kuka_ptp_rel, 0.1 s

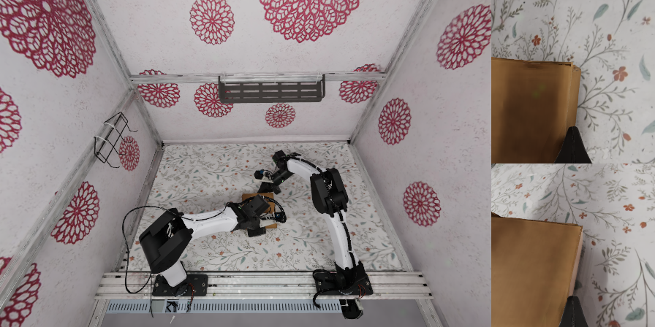R joints 22 138 108 -60 -52 -78, 379 -12 47, -28 73 -63, 96 24 -15, 0. L joints -54 97 56 -23 4 29, 213 -12 53, 21 -40 -89, -98 -13 -17, 0. Camera -126 41 891, 63 1 -78, -1 -100 -2

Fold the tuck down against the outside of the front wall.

R: PTP_REL {A1 -0.06, A2 -0.03, A3 -0.05, A4 -0.06, A5 0.00, A6 -0.11}
L: PTP_REL {A1 0.00, A2 -0.11, A3 -0.11, A4 0.12, A5 0.01, A6 0.03}
